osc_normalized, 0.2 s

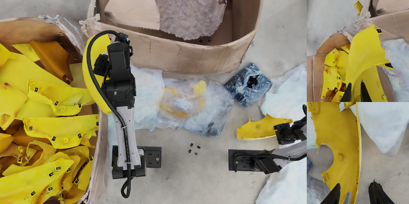R 138 -440 155, 0 1 -100, -97 -24 0, 49. L 340 382 663, 54 52 -66, -5 -77 -64, 12. Camera 58 195 1504, 17 1 -99, 3 -100 0

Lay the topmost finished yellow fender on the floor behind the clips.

[0.000, 0.000, 0.000, 0.000, 0.000, 0.000, -0.08, -0.029, -0.183, -0.039, -0.007, -0.009, -0.058, 1.00]
